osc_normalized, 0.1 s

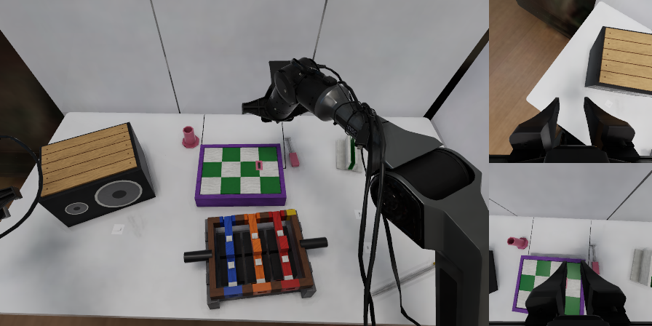R 515 -76 157, 50 11 -86, 11 -99 -7, 24. L 222 451 181, 39 25 -89, 55 -84 0, 43. Camera 3 -16 637, 61 1 -79, 1 -100 0

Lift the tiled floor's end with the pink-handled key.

[0.003, -0.044, -0.053, -0.014, 0.022, 0.001, 0.53, 0.000, 0.000, 0.000, 0.000, 0.000, 0.000, 0.11]
